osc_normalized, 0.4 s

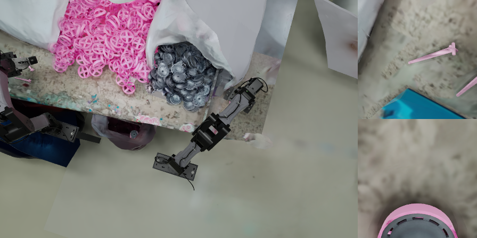R 404 -509 33, 19 -5 -98, -28 -96 0, 92. L 227 527 157, 37 32 -88, -76 -45 -48, 28. Camera 17 -303 1351, 16 3 -99, 30 -95 1

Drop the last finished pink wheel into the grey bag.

[0.001, 0.003, -0.027, 0.000, 0.000, 0.000, -1.00, 0.000, 0.000, 0.000, 0.000, 0.000, 0.000, 0.38]
